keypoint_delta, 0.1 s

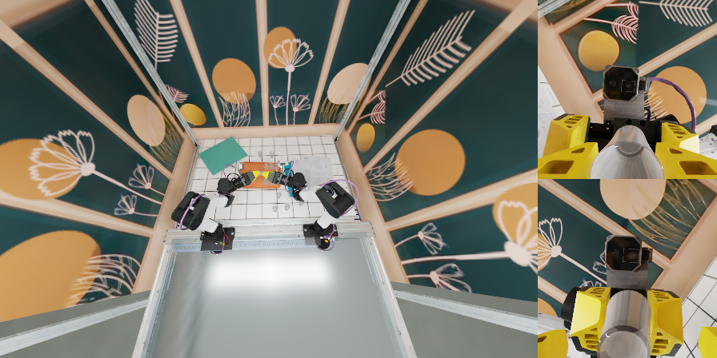R -34 705 433, -94 -20 26, -2 82 58, 70. L -75 703 434, 89 -22 40, 1 -87 -50, 31. Camera 946, -2 87 49, 100 2 0

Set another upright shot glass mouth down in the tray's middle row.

R500500500500504502500496497 L500500500500512507500489493
